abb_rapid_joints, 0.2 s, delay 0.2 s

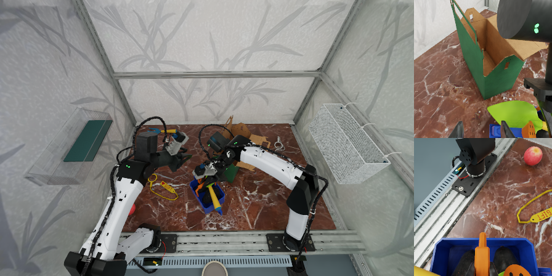R joints 48 107 102 -68 -45 -66, 177 78 219, -41 62 -67, 85 53 -2, 12. L joints -12 59 65 -41 36 23, 270 144 310, 52 -71 -47, -81 -59 0, 33. Camera -133 63 882, 65 0 -76, -1 -100 -1
T_ROB_R: MoveAbsJ [48.4,107.5,101.5,-68.1,-45.1,-66.3], vmax, fine, tool0;
T_ROB_R: g_MoveTo 11.7;
T_ROB_L: MoveAbsJ [-12.3,59.5,65.5,-41.2,36.1,22.8], vmax, fine, tool0;
T_ROB_L: g_MoveTo 33.1;

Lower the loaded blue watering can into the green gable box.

T_ROB_R: MoveAbsJ [47.0,97.6,109.3,-71.8,-43.2,-49.0], vmax, fine, tool0;
T_ROB_R: g_MoveTo 0.0;
T_ROB_L: g_MoveTo 33.9;
